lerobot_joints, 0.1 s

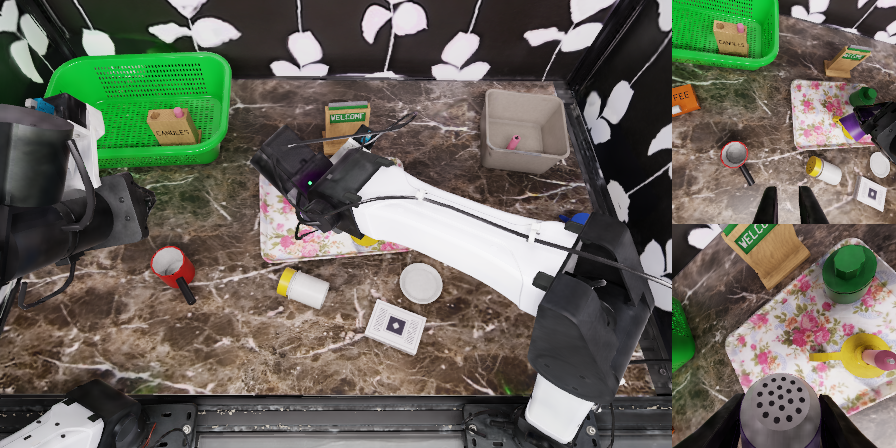R joints 52 110 90 -44 27 80, 346 10 148, 60 2 -80, -45 -81 -36, 51. L joints -29 56 75 -67 -10 -31, 239 222 303, 65 -14 -75, 7 -97 24, 16. Camera -3 -2 719, 45 -1 -89, 0 -100 1
{"right_j1.pos": 52.0, "right_j2.pos": 110.5, "right_j3.pos": 90.4, "right_j4.pos": -43.8, "right_j5.pos": 27.5, "right_j6.pos": 80.0, "right_grip.pos": 55, "left_j1.pos": -29.1, "left_j2.pos": 56.3, "left_j3.pos": 75.0, "left_j4.pos": -66.9, "left_j5.pos": -10.0, "left_j6.pos": -30.7, "left_grip.pos": 17}

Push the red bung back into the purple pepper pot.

{"right_j1.pos": 55.1, "right_j2.pos": 118.1, "right_j3.pos": 95.8, "right_j4.pos": -38.3, "right_j5.pos": 44.4, "right_j6.pos": 74.1, "right_grip.pos": 43, "left_j1.pos": -28.9, "left_j2.pos": 56.9, "left_j3.pos": 76.3, "left_j4.pos": -67.5, "left_j5.pos": -8.9, "left_j6.pos": -29.5, "left_grip.pos": 17}
